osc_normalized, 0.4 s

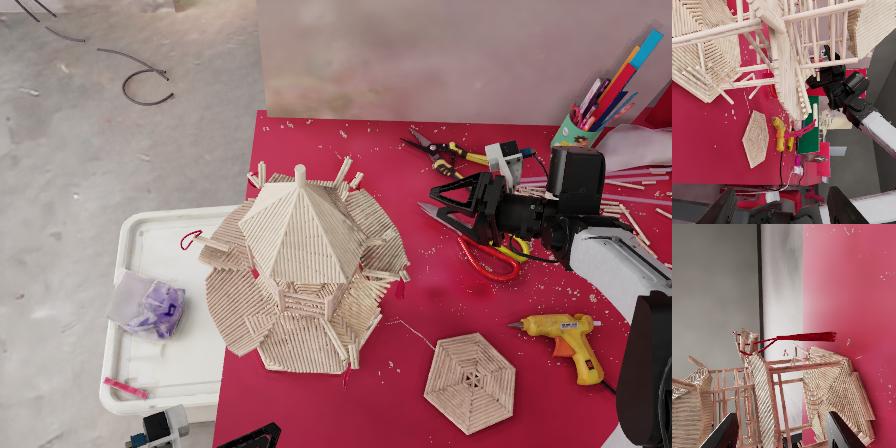R 429 -176 172, 36 88 -31, -2 -33 -94, 57. L 100 66 174, 75 -62 -24, 7 -28 96, 57. Camera -14 -7 887, 50 -2 -87, -1 -100 1

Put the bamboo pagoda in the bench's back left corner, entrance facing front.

[0.054, 0.118, -0.093, 0.263, 0.056, 0.193, -0.18, 0.100, -0.089, -0.074, -0.123, -0.097, 0.315, -0.19]
